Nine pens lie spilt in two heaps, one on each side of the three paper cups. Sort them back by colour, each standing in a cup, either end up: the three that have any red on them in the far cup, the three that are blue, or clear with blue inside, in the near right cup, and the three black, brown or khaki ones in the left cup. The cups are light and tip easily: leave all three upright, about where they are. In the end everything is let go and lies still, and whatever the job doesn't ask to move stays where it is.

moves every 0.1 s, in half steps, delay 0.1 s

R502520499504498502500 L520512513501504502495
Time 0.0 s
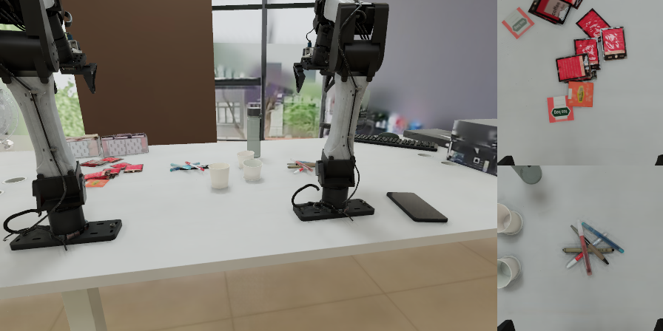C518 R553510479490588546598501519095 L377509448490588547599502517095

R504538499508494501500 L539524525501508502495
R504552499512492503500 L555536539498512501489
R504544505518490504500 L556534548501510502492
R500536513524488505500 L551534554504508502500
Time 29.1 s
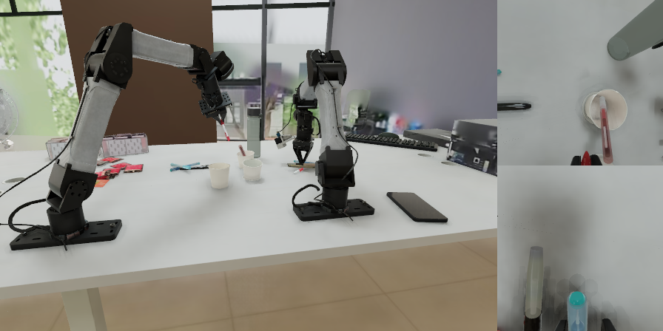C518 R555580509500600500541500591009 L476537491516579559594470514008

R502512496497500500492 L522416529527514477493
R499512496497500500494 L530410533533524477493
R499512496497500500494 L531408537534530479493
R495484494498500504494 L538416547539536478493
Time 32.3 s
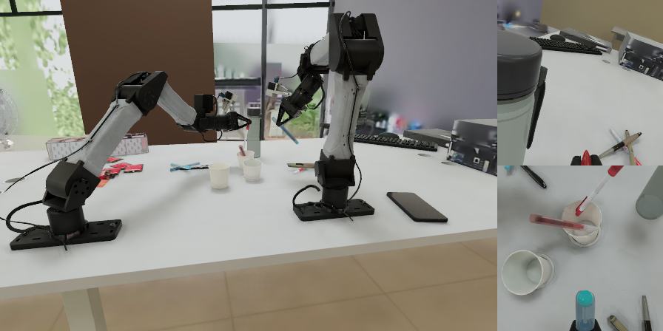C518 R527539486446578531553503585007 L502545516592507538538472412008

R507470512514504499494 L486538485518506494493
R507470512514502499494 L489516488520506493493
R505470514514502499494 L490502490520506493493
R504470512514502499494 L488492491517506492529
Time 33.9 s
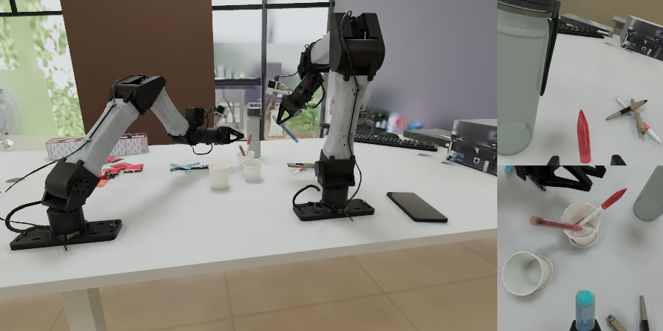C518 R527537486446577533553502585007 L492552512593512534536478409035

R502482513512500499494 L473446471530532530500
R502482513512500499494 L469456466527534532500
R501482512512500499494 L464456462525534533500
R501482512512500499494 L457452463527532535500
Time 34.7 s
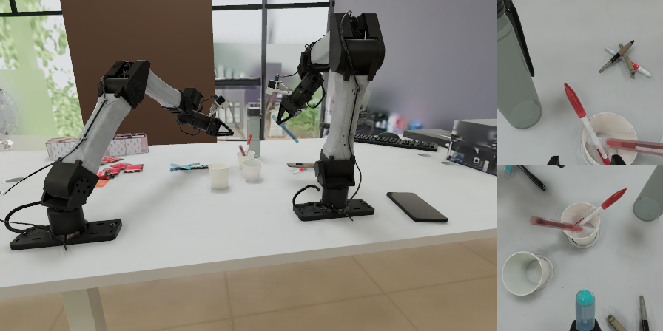C518 R527537486446577533553502585007 L483548508589543515515504401035

R501482512512500499494 L441504449512530536500
R504482512512500499494 L444510452509528536500
R504482512512500499494 L449516459507526532500
R503482510509500498494 L455520464505522526500
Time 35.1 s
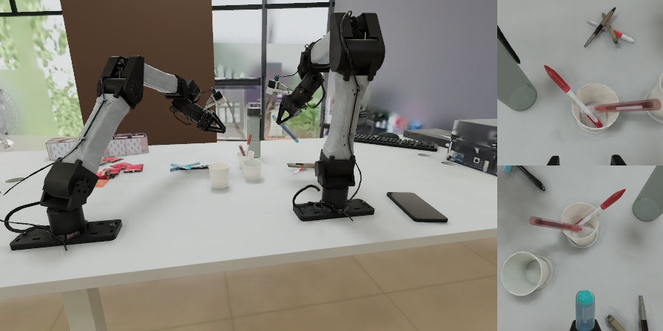C518 R527537486446577533553501585007 L477547504582557509503512401035

R503484510509500498494 L465518471501516517500
R503484510509500498494 L470512477500514513495
R502486509507500500494 L475504484502512509495
R502486509507500500494 L476498488506510508500
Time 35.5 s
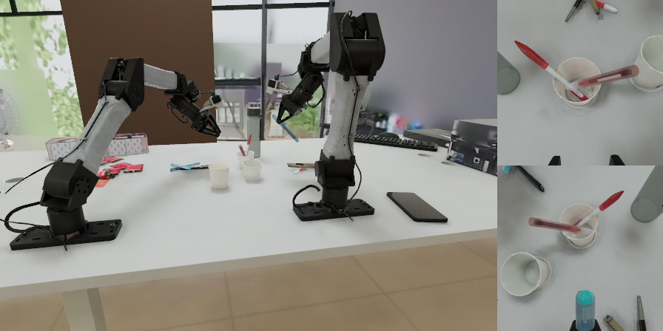C518 R527537486446577534553500585007 L473550500574567503492513401031

R502486509507500500494 L475498487503510508500
R502486509507500500494 L476494488506510508500
R502486509507500500494 L478490491506510505500
R502488509507500500494 L482492493504508502500
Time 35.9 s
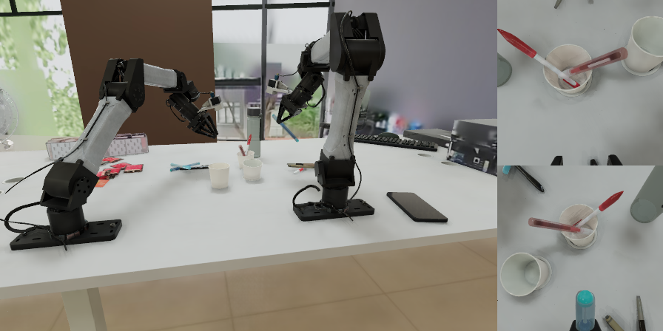C518 R527536486446577534553500585007 L470551498570572502487515402031

R500490507507500500494 L488490497
R501494504 L493490500
R502496503 L496494501501502494500
L496494501500500493500
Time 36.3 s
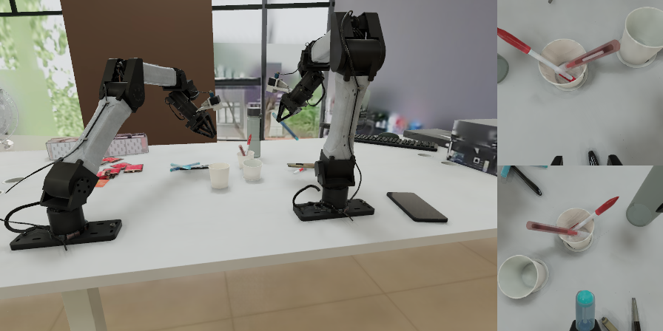C518 R527535487446576536553498585007 L469550497568573501485515402031

L497494502500500493500
L497494502500500493500
L497494502500500493500
L498494501500500493500
L498494501500500493500
L498494501500500493500
L500494500500500493500
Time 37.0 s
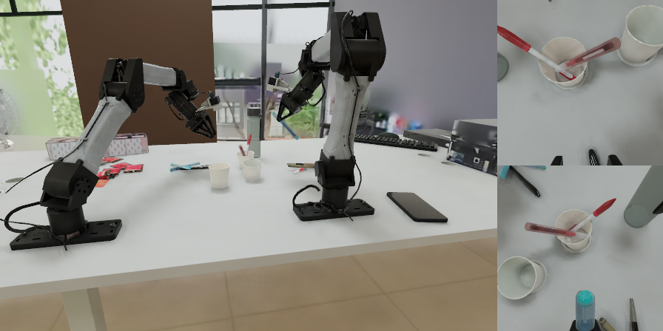C518 R527535487446576537554497584007 L468550497568574501485516402031

L500494500500502493500
L500492500500502493500
L503488500500502493500
L504488499500502493500
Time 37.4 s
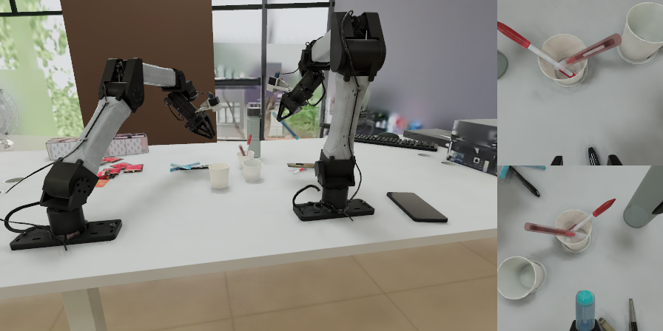C518 R527535487446576537553497585007 L468551498568574501485515402031

L490492490504508505500
L474496479508516517500
L465488471515524526500
L462480463518528534500
L457492457516528538500
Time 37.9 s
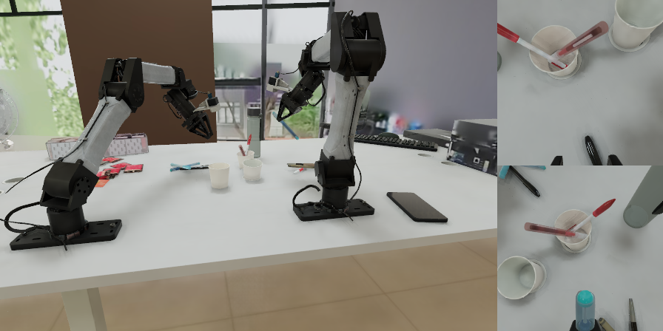C518 R527535487446576537553497585007 L464551495560580500476518405031

L451504452511528542500
L449504453513530543500
L452494456516530541500
L452484464520532543500
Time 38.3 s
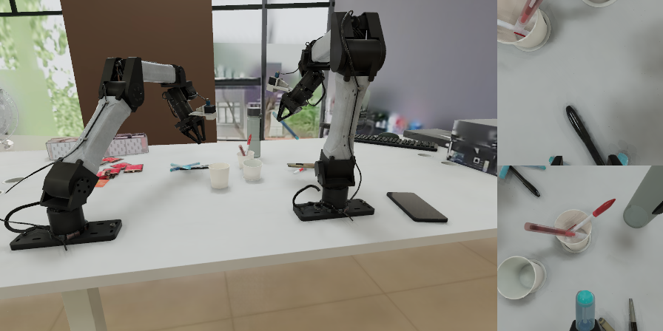C518 R527535487446576537553497585007 L457556491542591497461515409031

L453478471523530543500
L458476484528530544500
L460478493530530543500
L460480497529528541500
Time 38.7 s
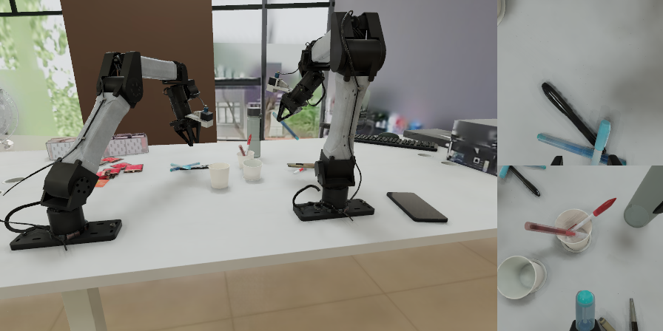C518 R527535487446576537553497585007 L450557488521598501445513418031

L464480499527524535500
L467480500523520530500
L480476500520514520500
L490478503514508512500
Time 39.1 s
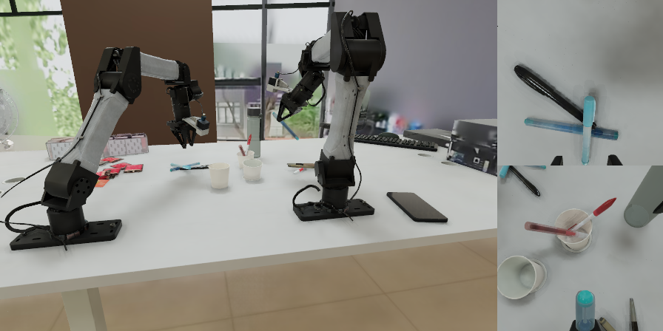C518 R527535487446576537553497585007 L446558487507600506436509424031

L498482501509506506500
L502486499506504501500
L505492496503504500500
L504494495
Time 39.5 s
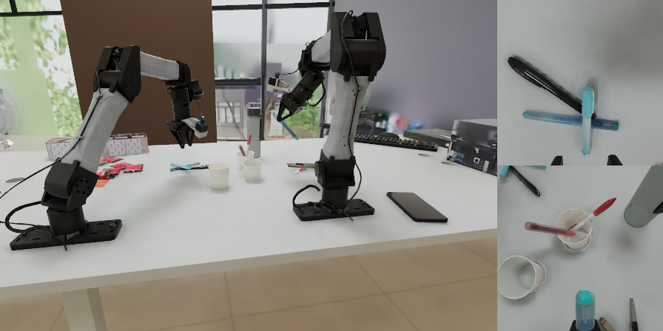C518 R527535487446576537553497585007 L445559488503600509434509426031

L505492494
L505492494
L505490494
L505490494
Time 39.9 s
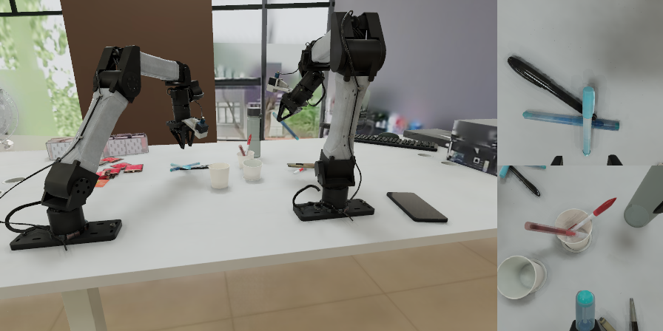C518 R527535487446576537553497585007 L445559488503600509433509426031

L505490494
L505490494
L505492494
L502492493
L500490497
L500486500
L500484500
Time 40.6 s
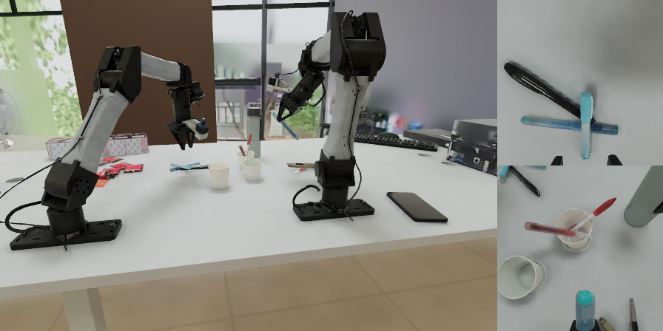C518 R527535487446576537553497585007 L445560487503600508433508426031

L500484500
L501484502
R474496495502500509494 L498498501494498492500
R450494490506500518494 L497510502483498488500
R424490490511504527494 L499540506476498485500
R405480494514508535494 L498574501469498486500
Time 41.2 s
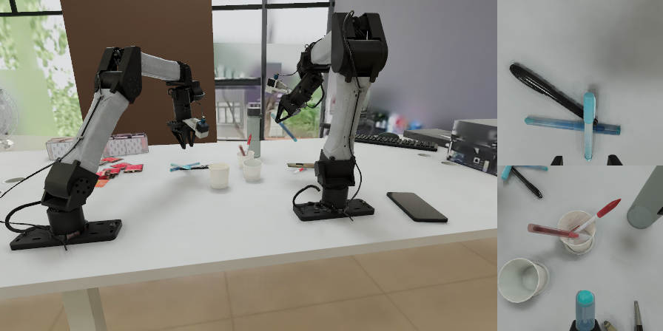C518 R523537485444574538554498584007 L446559489506600507433510427031

R419472506514510532494 L494580489467500490500
R420468511515514536494 L499574488474500492500
R417470513515516539494 L505558494484500492500
R418474507513514538494 L505548496492500493500
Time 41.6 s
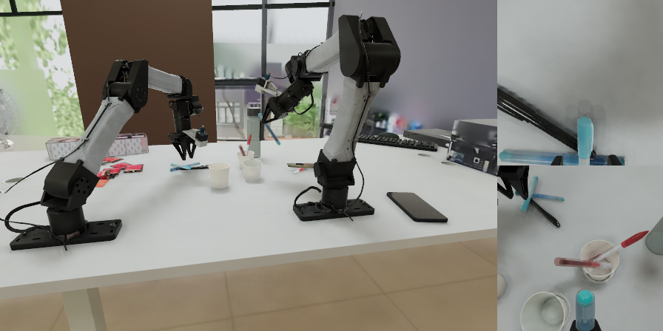C518 R510537482435563543556502583007 L445571488508600494433501426031

R419478509515516539494 L502554499494498495500
R424482513519518541494 L500558500494498495500
R441510512514516535494 L501546504496498495500
R462528516511514527494 L501542504496498495500
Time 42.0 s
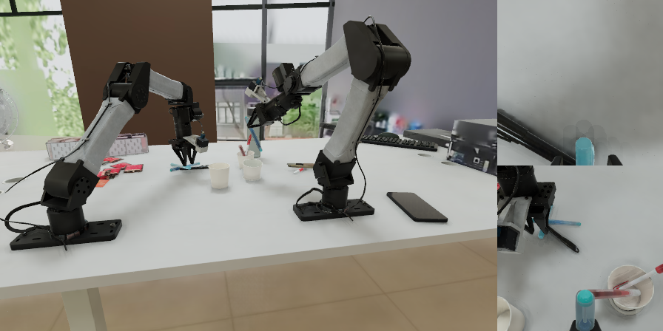C518 R499542479428552546558508581007 L446576488509599494433501426031

R481514525510512520494 L498534501494498495500
R489524521509508516494 L502530499494498499500
R492534513510504513494 L504526495494500502500
R496554505509502508494 L502522493
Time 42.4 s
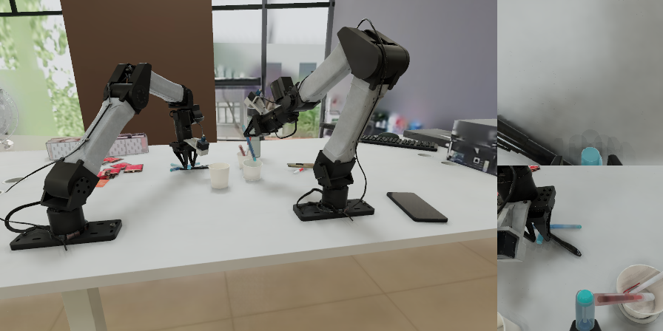C518 R498549480428547550561511578007 L446578489509599495432502426031

R500562503509500506494 L498520494494498502500
R496548505512498506494 L498520494494498502500
R493534508513498508494 L498520494494498502500
R493514510513498508494 L498520494494500502500
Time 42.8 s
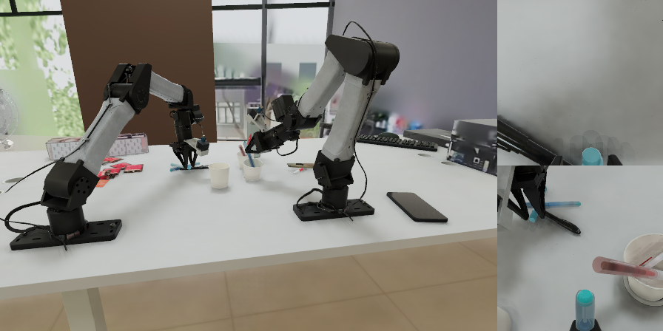C518 R499562477428548550561511578007 L446578489509599495432502426031

R493510508510498507494 L498520494494500502500
R493502508508498504530 L499518496
R493500508505498504530 L499514496
R494496505505498504522 L499512496
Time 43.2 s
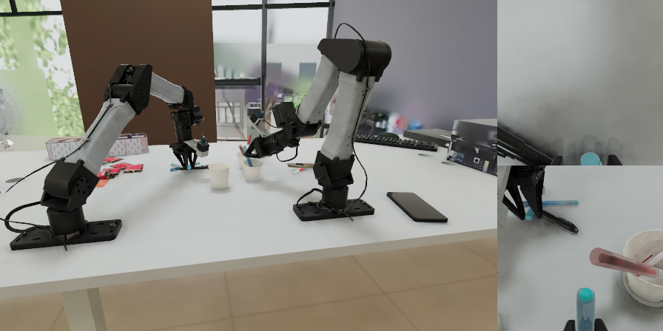C518 R499564478427546551561510578035 L446580489509599494432501426031

R494496505505498504500 L499510496
R495498504 L499510496
R494498505 L499510496
R506486495 L499510496
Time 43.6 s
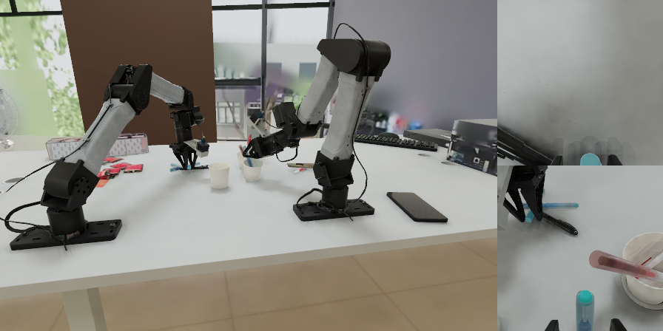C518 R499564478427545552561509578036 L446580489509599494432501426031

R516472485500498500500 L499510496
R526452485499496496500 L500508497
R529442485497494490500 L500504497
R532460493486492478500
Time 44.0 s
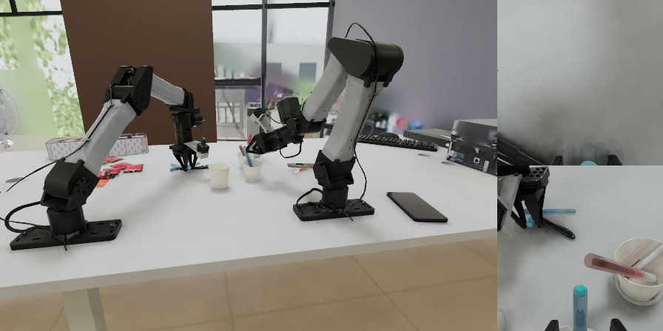C518 R504557477428544554562507578036 L446581488508599492432500426031

R536478498477490467500
R550510502469490459500
R565534503461492452500
R578544506455490451500
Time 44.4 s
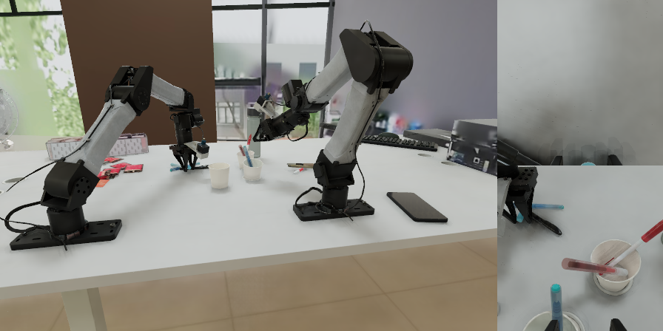C518 R511551481436559550563503578036 L446581488508599492432500426031

R582538505454488450500
R583526510458486451500
R583520510461484452500
R564522499469486463500
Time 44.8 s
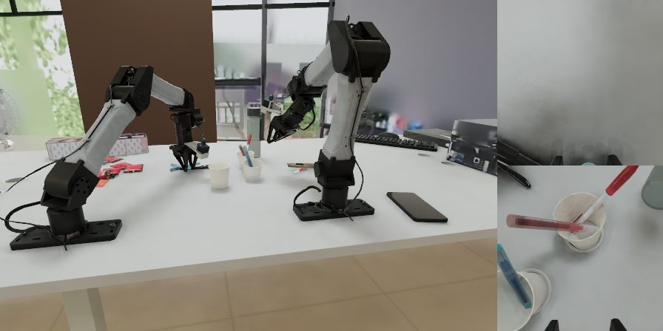C518 R523553487449577538562503578036 L446581488508599492432500426031

R567522499468488464500
R571520501467488463500
R560514510473490468500
R565510516475490467500
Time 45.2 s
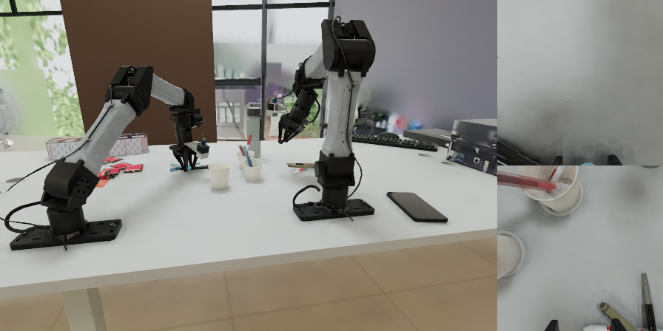C518 R535555492464590524560502580036 L446581488508599492432500426031

R567510512472490463500
R557506512477492470500
R557508512476492468500
R552510503473492468500
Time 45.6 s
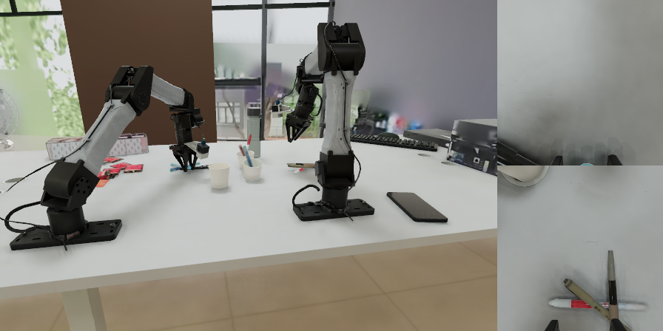C518 R543555496477596517558499582036 L446581488508599492432500426031

R549508508474494469500
R545512506475494471500
R539512498478496474500
R535512496477496477500
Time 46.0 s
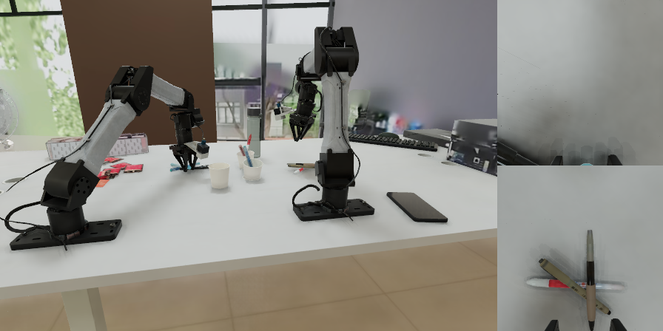C518 R549555500490599510555498583036 L446581488508599492432500426031

R529512495480496480500
R525510496482496483500
R521510494485498487500
R511514492487500492500
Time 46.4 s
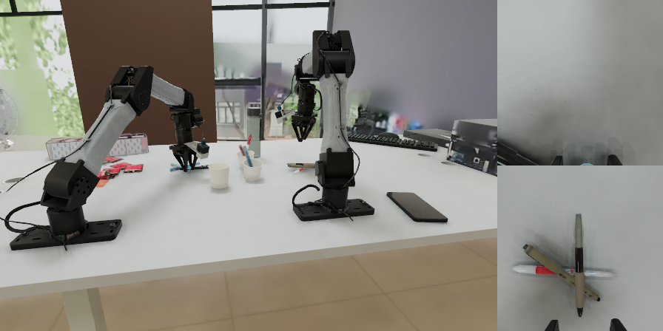C518 R552555501498600505554497584036 L446581488508599492432500426031

R506520491489502496500
R501522492489502498500
R501522492489502498500
R501520492489502498500
R501520492489502498500
R501520492489502498500
R501518492489502498500
R501518492489502498500
R501518492489502498500
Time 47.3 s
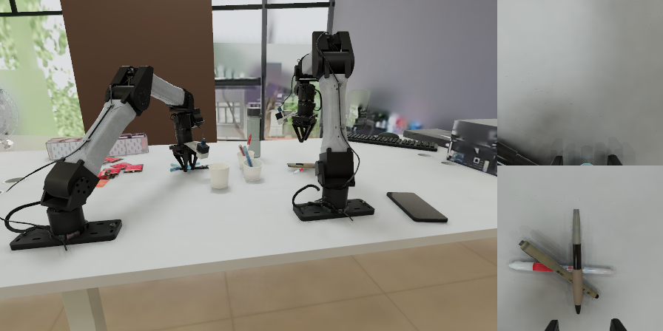C518 R553556501499600504554497584036 L446581488508599492432500426031

R501518492489502498500
R501516492490502497500
R501516492492502499500
R501516492492502499500
R501516492492502499500
R500516490489502498500
R502516489489502498500
R501514492492502499500
R501512492492502499500
R501512492492502499500
R501512492492502499500
R501512492492502499500
R501512492492502499500
R501510492493502498500
